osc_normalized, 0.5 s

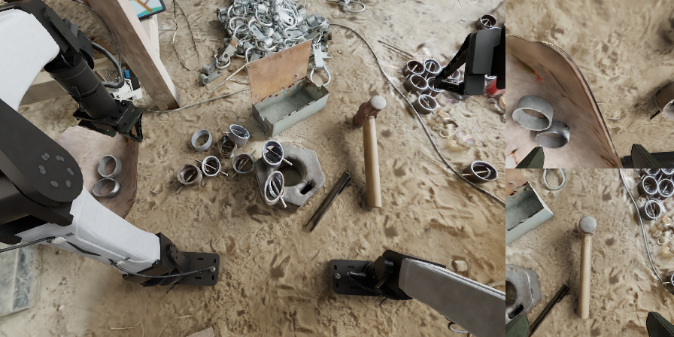R 280 -272 307, 49 1 -87, 2 -100 1, 92. L 292 369 123, -11 5 -99, -17 -99 -3, 70. Camera 38 26 542, 38 6 -92, 5 -100 -4

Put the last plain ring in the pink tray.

[0.000, 0.000, 0.000, 0.000, 0.000, 0.000, -1.00, 0.134, -0.340, 0.035, -0.084, -0.054, -0.321, -0.57]
